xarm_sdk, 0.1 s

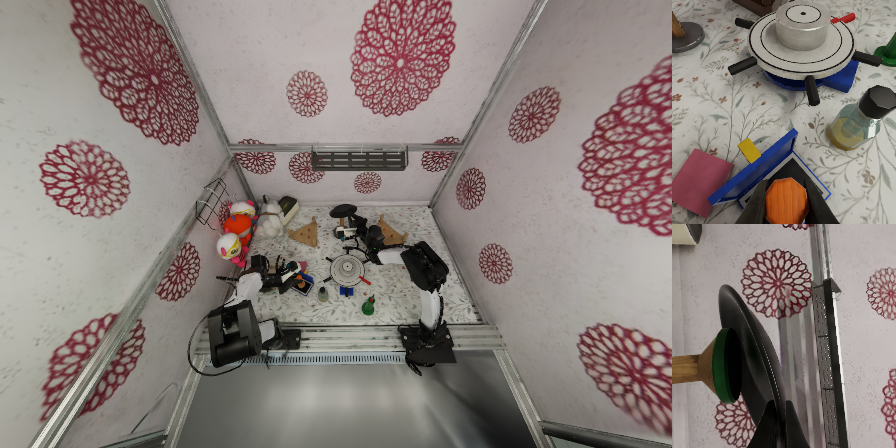R 487 -14 224, 86 49 15, -13 -7 99, 5. L 221 224 96, 30 -76 -57, -93 -36 0, 25. Camera -129 58 897, 64 0 -77, -1 -100 -1
right.set_servo_cartesian([487.4, -14.2, 224.3, 81.5, 0.2, 120.0])
right.set_gripper_position(45)
left.set_servo_cartesian([221.0, 224.1, 95.6, 179.7, -55.1, -68.5])
left.set_gripper_position(226)

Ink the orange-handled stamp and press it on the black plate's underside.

right.set_servo_cartesian([486.4, -14.4, 217.6, 81.9, 0.0, 120.0])
right.set_gripper_position(297)
left.set_servo_cartesian([221.0, 224.0, 95.7, 179.7, -55.2, -68.5])
left.set_gripper_position(114)
